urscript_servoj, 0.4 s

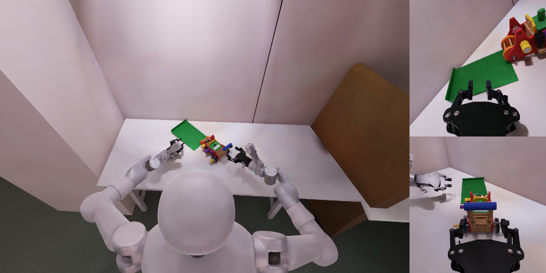R joints 25 54 -36 -99 53 11 18, 544 -156 149, 70 68 -21, 69 -72 -1, 69. L joints -61 47 85 -74 -38 -8 1, 654 166 92, 82 -52 -22, -54 -62 -56, 25. Camera -122 -31 1109, 63 4 -78, 4 -100 -1
servoj([0.4367, 0.9464, -0.6227, -1.7198, 0.9314, 0.2007, 0.3116]) # right
rq_move(2) # right
servoj([-1.0583, 0.8140, 1.4794, -1.2830, -0.6600, -0.1441, 0.0182]) # left
rq_move(163) # left

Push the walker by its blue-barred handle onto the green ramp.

servoj([0.4367, 0.9460, -0.6223, -1.7224, 0.9307, 0.1981, 0.3103]) # right
servoj([-1.0463, 0.7675, 1.4464, -1.1521, -0.6242, -0.2034, -0.0259]) # left
rq_move(162) # left
